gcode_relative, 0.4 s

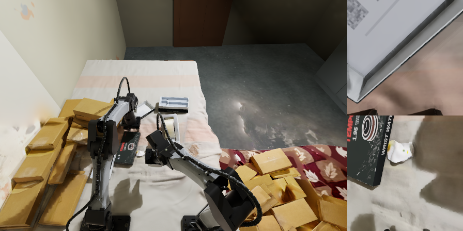R 257 37 99, 30 45 -84, 15 -89 -42, 29. L 477 161 14, 3 -1 -100, -1 -100 1, 48. Camera -94 -64 849, 63 -1 -78, 0 -100 1

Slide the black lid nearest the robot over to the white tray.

T1 G91 G1 X0.0 Y0.0 Z0.0 A0.0 B0.0 C0.0 S29.7
T2 G91 G1 X-0.4 Y-0.2 Z0.3 A0.0 B-0.1 C-0.2 S38.0
